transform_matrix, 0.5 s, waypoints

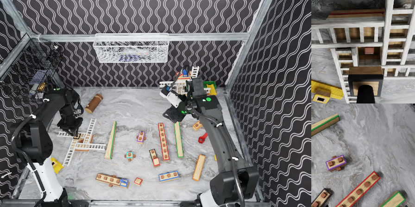R 360 -159 280, 41 56 -72, 82 -58 2, 70. L 327 321 115, -26 3 -97, -8 -100 -1, 18. Camera -101 -108 914, 62 1 -79, 1 -100 -1
right matrix: 0.406 0.815 0.413 0.360 0.595 -0.579 0.558 -0.159 0.694 0.019 -0.720 0.280; gripper: 0.070
left matrix: 0.963 -0.077 -0.258 0.327 -0.072 -0.997 0.028 0.321 -0.259 -0.009 -0.966 0.115; gripper: 0.018

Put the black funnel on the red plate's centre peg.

right matrix: 0.406 0.815 0.414 0.360 0.594 -0.580 0.558 -0.159 0.695 0.019 -0.719 0.280
left matrix: 0.963 -0.064 -0.263 0.327 -0.061 -0.998 0.019 0.316 -0.264 -0.002 -0.965 0.110; gripper: 0.000
